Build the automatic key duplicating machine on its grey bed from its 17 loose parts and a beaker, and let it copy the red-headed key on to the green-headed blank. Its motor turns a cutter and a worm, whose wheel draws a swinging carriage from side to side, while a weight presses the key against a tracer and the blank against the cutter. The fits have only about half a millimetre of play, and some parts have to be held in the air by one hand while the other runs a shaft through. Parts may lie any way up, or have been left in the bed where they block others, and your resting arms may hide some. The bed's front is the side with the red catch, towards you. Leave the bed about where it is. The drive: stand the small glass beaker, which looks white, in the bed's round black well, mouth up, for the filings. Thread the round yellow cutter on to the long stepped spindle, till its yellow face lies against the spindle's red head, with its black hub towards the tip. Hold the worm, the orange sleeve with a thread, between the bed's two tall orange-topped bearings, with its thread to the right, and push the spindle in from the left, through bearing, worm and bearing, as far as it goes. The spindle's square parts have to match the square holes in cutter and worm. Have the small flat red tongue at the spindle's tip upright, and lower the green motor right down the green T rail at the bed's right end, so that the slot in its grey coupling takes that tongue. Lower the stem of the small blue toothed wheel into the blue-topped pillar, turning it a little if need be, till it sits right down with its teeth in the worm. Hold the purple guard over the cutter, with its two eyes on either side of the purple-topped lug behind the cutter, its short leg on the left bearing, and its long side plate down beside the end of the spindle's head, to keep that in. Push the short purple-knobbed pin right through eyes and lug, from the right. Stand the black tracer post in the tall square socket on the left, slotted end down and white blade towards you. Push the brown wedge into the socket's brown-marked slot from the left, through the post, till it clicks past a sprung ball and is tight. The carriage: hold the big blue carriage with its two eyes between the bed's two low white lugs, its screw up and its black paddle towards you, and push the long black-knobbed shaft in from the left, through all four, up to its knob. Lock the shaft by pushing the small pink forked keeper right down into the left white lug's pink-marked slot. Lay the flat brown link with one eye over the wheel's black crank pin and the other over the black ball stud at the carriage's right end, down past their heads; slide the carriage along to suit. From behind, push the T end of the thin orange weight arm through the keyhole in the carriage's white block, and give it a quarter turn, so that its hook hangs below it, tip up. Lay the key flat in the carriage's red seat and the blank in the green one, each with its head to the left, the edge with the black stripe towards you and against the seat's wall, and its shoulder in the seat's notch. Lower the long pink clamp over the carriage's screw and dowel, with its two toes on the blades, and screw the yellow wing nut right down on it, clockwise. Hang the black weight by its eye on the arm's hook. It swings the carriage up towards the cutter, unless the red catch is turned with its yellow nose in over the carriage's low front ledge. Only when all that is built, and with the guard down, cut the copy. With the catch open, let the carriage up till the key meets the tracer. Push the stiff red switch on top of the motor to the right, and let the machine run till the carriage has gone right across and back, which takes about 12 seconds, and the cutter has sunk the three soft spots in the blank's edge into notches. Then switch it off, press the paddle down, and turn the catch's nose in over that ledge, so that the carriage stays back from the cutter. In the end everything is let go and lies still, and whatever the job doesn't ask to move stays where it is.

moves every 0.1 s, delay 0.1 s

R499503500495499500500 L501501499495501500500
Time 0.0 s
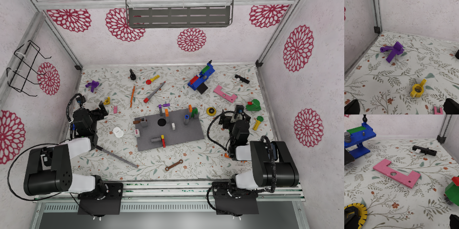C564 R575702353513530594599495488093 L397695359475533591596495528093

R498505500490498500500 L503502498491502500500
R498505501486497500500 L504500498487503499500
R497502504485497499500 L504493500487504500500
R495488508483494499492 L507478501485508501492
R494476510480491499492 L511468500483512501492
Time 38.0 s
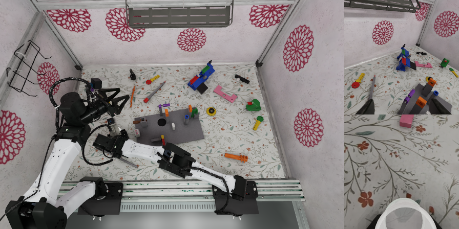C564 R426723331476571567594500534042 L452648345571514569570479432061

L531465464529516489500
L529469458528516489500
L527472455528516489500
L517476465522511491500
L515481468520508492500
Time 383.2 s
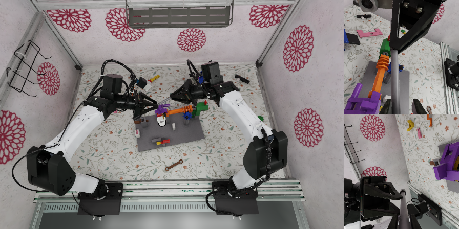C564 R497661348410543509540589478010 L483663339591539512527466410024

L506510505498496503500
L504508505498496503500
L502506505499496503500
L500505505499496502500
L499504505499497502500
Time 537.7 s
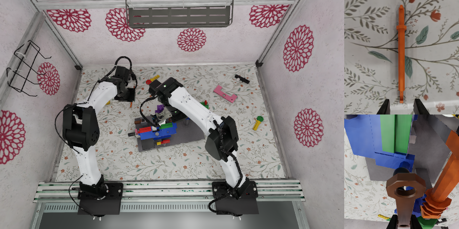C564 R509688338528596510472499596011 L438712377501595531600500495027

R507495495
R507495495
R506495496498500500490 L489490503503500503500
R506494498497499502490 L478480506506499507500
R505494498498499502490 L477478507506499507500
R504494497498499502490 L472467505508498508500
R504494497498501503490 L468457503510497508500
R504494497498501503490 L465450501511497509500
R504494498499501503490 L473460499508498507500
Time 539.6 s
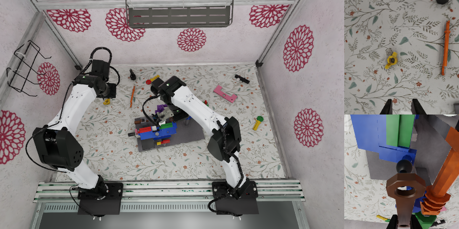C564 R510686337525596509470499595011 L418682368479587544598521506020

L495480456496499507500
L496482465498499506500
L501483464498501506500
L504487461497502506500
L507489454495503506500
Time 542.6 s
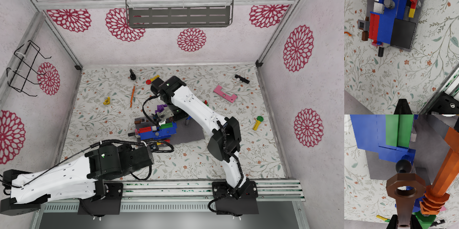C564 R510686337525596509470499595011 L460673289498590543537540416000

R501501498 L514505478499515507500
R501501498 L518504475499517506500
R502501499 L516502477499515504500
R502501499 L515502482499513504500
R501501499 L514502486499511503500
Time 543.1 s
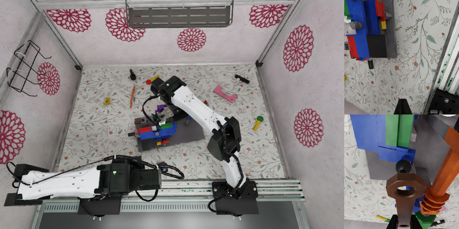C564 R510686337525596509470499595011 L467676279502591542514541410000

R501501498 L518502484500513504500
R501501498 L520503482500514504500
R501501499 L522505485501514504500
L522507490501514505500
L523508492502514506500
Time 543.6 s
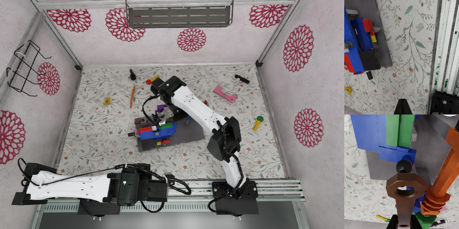C564 R510686337525596509470499595011 L474678274504591541497541409000

L525507493503515506500
L526511505504514508500
L527516518506514511500
L526517526507512512500
L519517536508510513500
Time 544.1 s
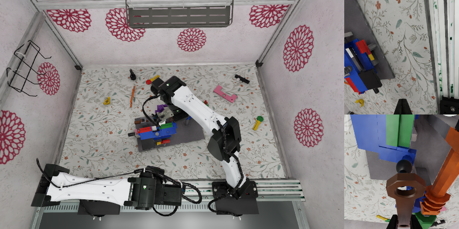C564 R510686337525596509470499595011 L484684273502591542478541412000

L513514542508508512500
L508513546508507512500
L505508534507505509500
L501508534506505510500
L497508537505504511500
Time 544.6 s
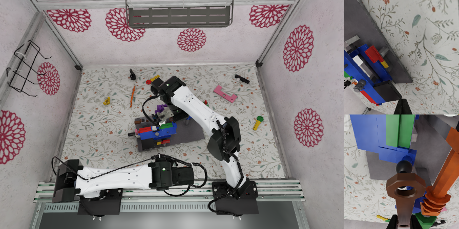C564 R510687337525596509470499595011 L487691287492588547466542416000

L494511546505502513500
L494508536504502511500
L492507532504502510500
L490505530503502509500
L488507531503501510500
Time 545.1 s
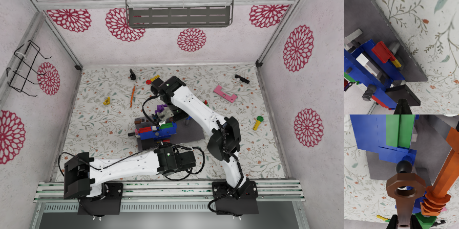C564 R510687337525596509470499595011 L486695299483585549461540417000

L489506525503500509500
L493508519502501507500
L495509515502501505500
L495510516502500504500
L494510513502499504500
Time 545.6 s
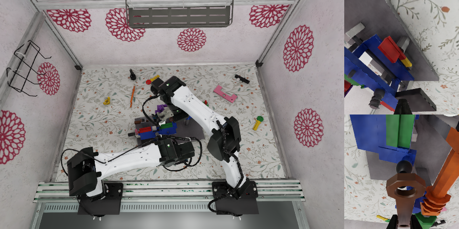C564 R510687337525596509470499595011 L484697307479584550460539417000

L492511509501499505500
L490511506501500506500
L488512505501500506500
L487513505501500506500
L488513505501499506500
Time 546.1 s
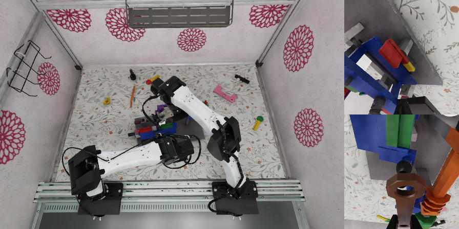C564 R510687337525596509470499595011 L483700309479584550460539417000

R501499499 L489511505501499506500
R501500499 L491508505501499505500
R502500498 L491506504501499505500
R502500498 L491504504501500505500
R502500498 L491504503501500505500
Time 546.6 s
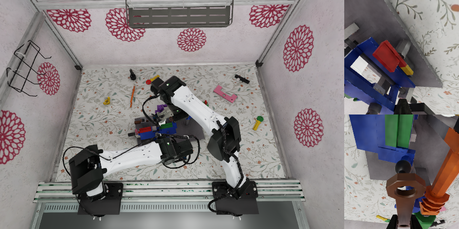C564 R510686338525596509470499595011 L483702309478584550460539417000

R502500498 L491504503501500506500
R502500498 L492503502500499505500
R502500498 L494502502500500504500
R502500498 L496500501
R502500498 L498499500
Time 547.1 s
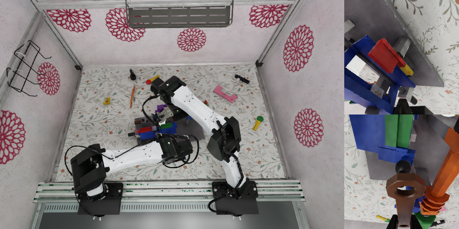C564 R510686338525596509470499595011 L481704310475583551459538417000

R502500498 L498499499
R502500498
R502500498
R501500498
hold
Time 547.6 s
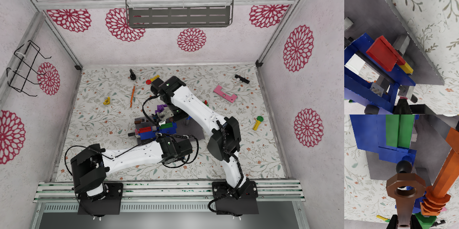C564 R510687337525596509470499595011 L481704310474582551458538417000

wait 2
L497500499
L493500498
L492499498
L494495499501499497500
L495493500501499497500
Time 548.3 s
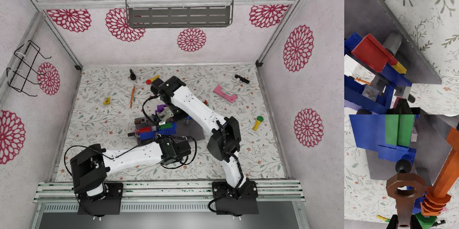C564 R510687337525596509470499595011 L478705309472582550457536417000

L494494500
L493495500
L492495499
L490495499
L490496499
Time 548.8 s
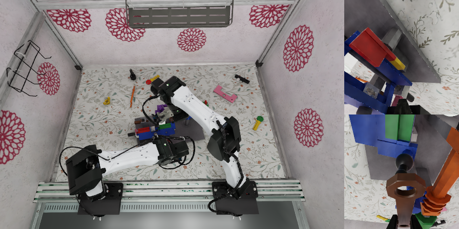C564 R510687337525596509470499595011 L477705309474582550458537417000

L492496499
L494496500
L496496500
L496496500
L496496500
L496496500
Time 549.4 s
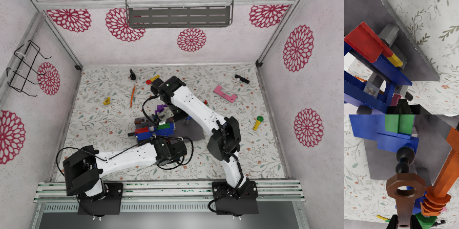C564 R510687337525596509470499595011 L475704309474582551458537417000

L497496500
L498497500
hold
hold
hold
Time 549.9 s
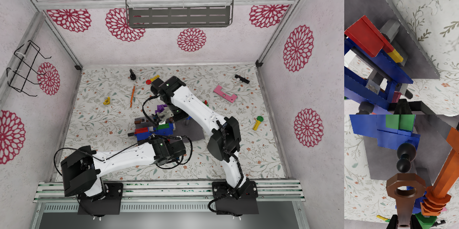C564 R510687337525596509470499595011 L474704309474582550459538417000

hold
R501500499500500498490 L503500499
R502501499501500496490 L506500500
R502502499501500495490 L508500500
R501503498501500495490 L508500500
R500505497500500494490 L508501500
R500505497500500495490 L509502500
R502505498499500495490 L509502501
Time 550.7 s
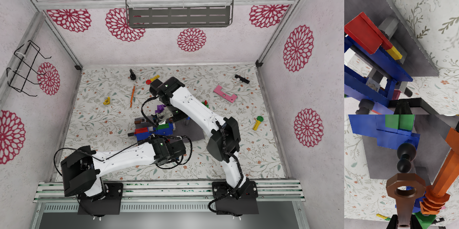C564 R510686337527596511469498595011 L474703309473582550458537417000

R503506499499500495490 L509502501
R503506499498500496490 L509503501
R503506499498500496490 L507504501
R503506499498500496490 L505503501
R503506499498500496490 L504501500
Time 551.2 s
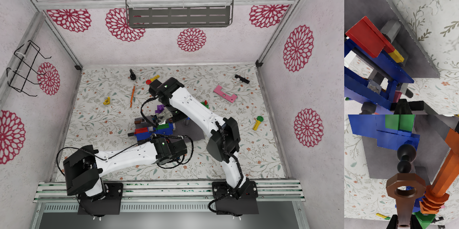C564 R510686337527596511469497595011 L475703309472582550458536417000

R502505498498500496490 L503500500
R502502498498500497490 L502500500
R502499497
R503497498
R504497497
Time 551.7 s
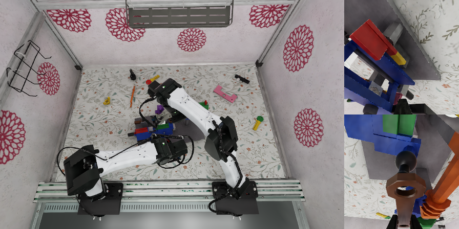C564 R509689337530595511469499595011 L476704309473582550459538417000

R504497497
R504498497
R504499497
R505499496
R506500495498500498490
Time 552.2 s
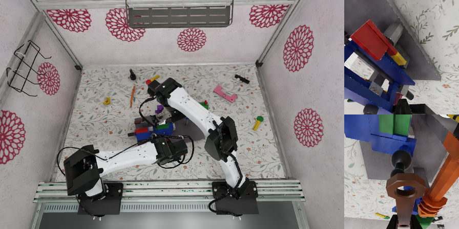C564 R509688338529595512469498595011 L476704309473582550459538417000

R506500494498500498490
R506500494497500498490
R504500495497500501490
R502500495496500504490
R503499495496500505490
R505498495496501505490
R504498496496501505490
R502498496497501505490
R500498496498500504490
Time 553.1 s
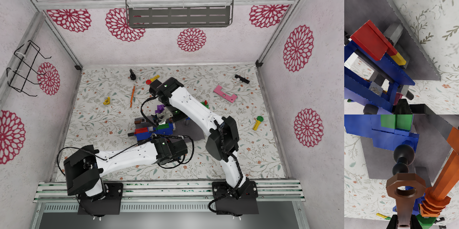C564 R510688338528595510470499595011 L476704309473582550459538417000

R500498496498500504490
R500498496498500504490
R500498496498500504490
R499498497498500504490
R498497500500499503490
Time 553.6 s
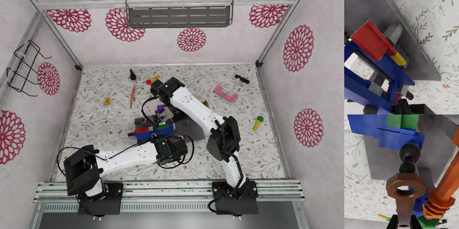C564 R511688337527596508470501596011 L476704309473582550459538417000

R498495501
R499495501
R499496502
R499497502
R498499502
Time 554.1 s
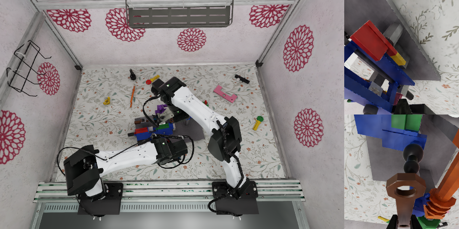C564 R510688336525597507470501595011 L476704309473582550459538417000

R498500503
R498500503
R499500503
R498501504
R497501506
R496501505
R497501505
R497502504
R498503504
R498503504
R498503504
R498503504
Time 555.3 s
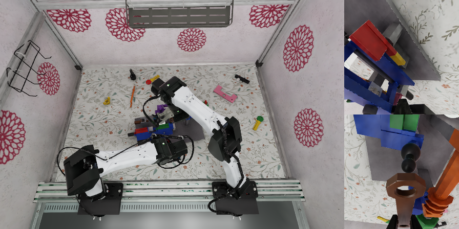C564 R510687337524597508470500595011 L476704309473582550459537417000

R498504503
R499505503
R499505502
R500504502
hold
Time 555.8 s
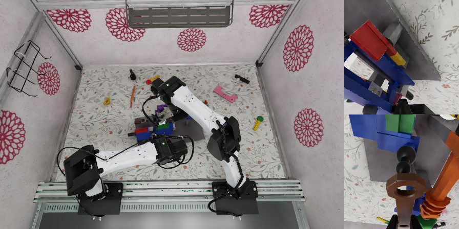C564 R510687337524597508470500595011 L476704309473582550459537417000

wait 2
R500501501
R501503502
R500504501
R500505501
R500506501
R500507501
R500508501
R500508501
R499506502
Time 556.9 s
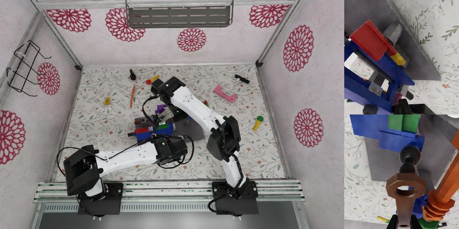C564 R510689337526596507469502595011 L476704309473582550459538417000

R498504504
R498503504
R498503504
R498503504
R498503504
R498503504
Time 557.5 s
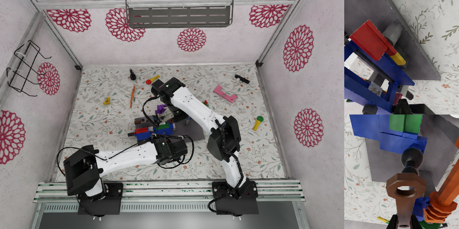C564 R510689337526596507469501595011 L476704309473582550459538417000

R498503504
R498503503
R498502503
R498502503
hold
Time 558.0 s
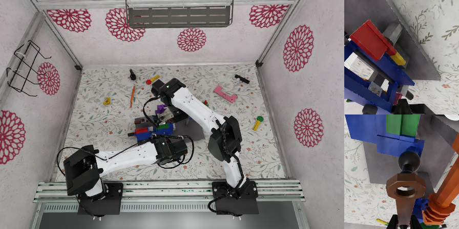C564 R510690337524597508469500595011 L476704309473582550459538417000

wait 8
R499502501
R497503501
R498504501501500499490
R500504500501501498490
R500504500501501496490
R500504500501500495490
R501504500502500494490
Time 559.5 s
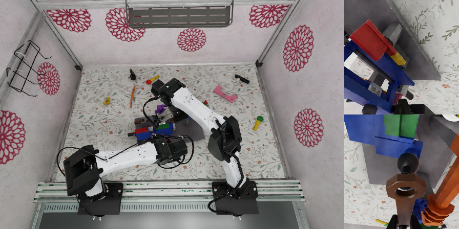C564 R510690337525597508469500595011 L476704309473582550459538417000

R501503501502500493490
R499503501502501495490
R497503501502501495490
R497503501502501497490
R497502501
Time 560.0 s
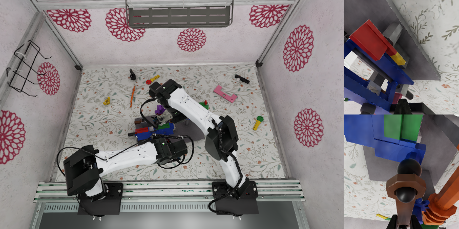C564 R510691337531595509469501595011 L476704309473582550459538417000

R497502501
R497502501
R497502501
R497502501
R497502501
R497502501
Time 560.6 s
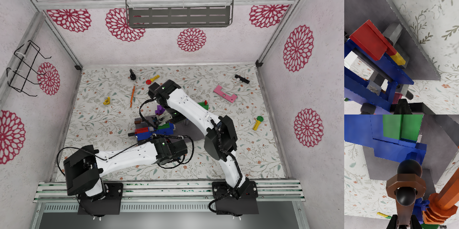C564 R510691337532594510469501595011 L476704309473582550459538417000

R497502501
R497502501
R497501501
R497501501
R497501501
R499501500
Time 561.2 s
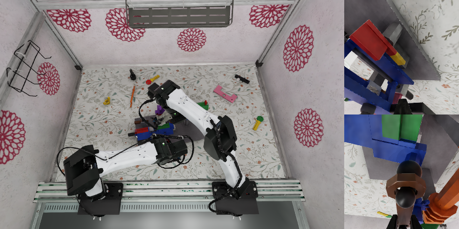C564 R510691337533594510470501595011 L476704309473582550459538417000

R501500500500500500490
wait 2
R501500500500500500518
R501500500500500500518
R501499499500500500514
R505495495
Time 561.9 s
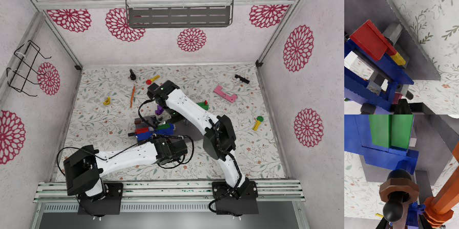C564 R509693339532594511470499595028 L476704309473582550459538417000

R506492493
R506492493
R505491494
R504491495
R503491496
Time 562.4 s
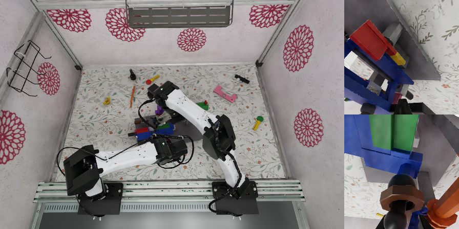C564 R510694338533594510470501595028 L476704309473582550459538417000

R502492497
R501494498
R501498498
R503493498499502501500
R506486497500504504500
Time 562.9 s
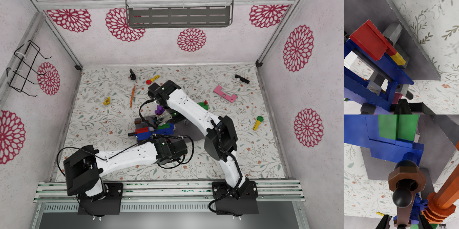C564 R510691338532594511470499595028 L476704309473582550459538417000

R512474498502508508500
R516464497503511512500
R521461497504514514500 L499494495500500501500
R525464497503516514500 L498488491499499503500
R518478496500513510500 L498487491499498503500
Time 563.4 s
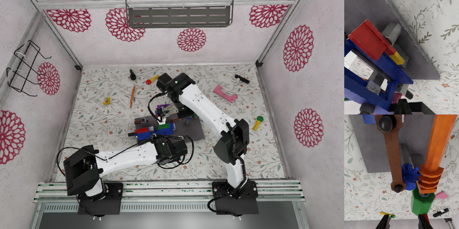C564 R517679340522596515482489598028 L475703308472582550458536417000

R518482497500514510500 L511477496501498498500
R518482497500515512500 L522470499502498494500
R520480497500516513500 L529465505502496491514
R521478498501516513500 L529465509502494489507
R517481497501514512500 L526469512501492490500
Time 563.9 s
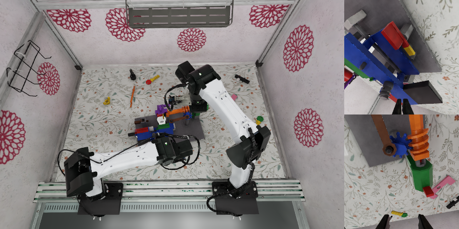C564 R527669341512598517503483598028 L482692308478583552461541418006

R507490496499509509500 L515485508499493495500
R510489496500511510500 L512491510499492496500
R515486496500514512500 L509492513498491495500
R523481496502518515500 L512487517499489492500
R525478496503520516500 L516483519500489489500
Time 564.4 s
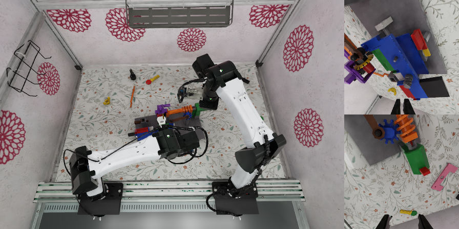C564 R536662341503598519522481596028 L489682311483584551470545416005

R523479494503520517500 L514482524500485487507
R519482495503519517500 L512482530499482485507
R518485495503519518500 L506486536498479484508
R517486496503519518500 L502490538498477484500
R515486497504520518500 L498495537497477484506
